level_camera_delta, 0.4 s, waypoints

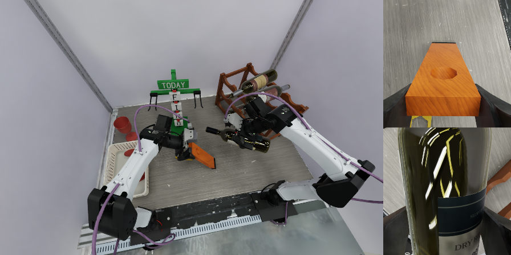R 239 613 327, -32 92 21, 35 -9 93, 74. L 5 629 278, 88 48 1, 2 -1 -100, 62. Camera 824, 0 84 54, 100 1 0

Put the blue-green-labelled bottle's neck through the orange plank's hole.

R533478451501459501485 L503497499500501499478
